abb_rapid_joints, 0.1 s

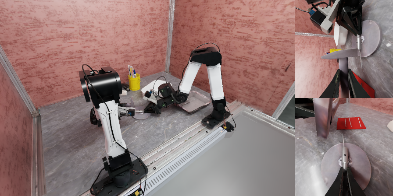R joints 42 110 32 47 -11 -5, 289 3 23, 49 70 -52, 82 -58 0, 11. L joints -7 97 25 44 52 104, 322 126 94, 43 -85 -30, -27 19 -94, 22. Camera -270 375 561, 69 -47 -55, -57 -82 0
T_ROB_R: MoveAbsJ [42.2,110.2,31.6,47.0,-10.8,-4.8], vmax, fine, tool0;
T_ROB_R: g_MoveTo 11.4;
T_ROB_L: MoveAbsJ [-7.0,96.8,25.2,44.0,52.1,103.8], vmax, fine, tool0;
T_ROB_L: g_MoveTo 21.5;

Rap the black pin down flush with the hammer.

T_ROB_R: MoveAbsJ [42.4,108.4,31.8,44.7,-10.4,-4.9], vmax, fine, tool0;
T_ROB_R: g_MoveTo 0.0;
T_ROB_L: MoveAbsJ [-12.6,78.5,21.8,15.9,25.9,92.7], vmax, fine, tool0;
T_ROB_L: g_MoveTo 0.0;
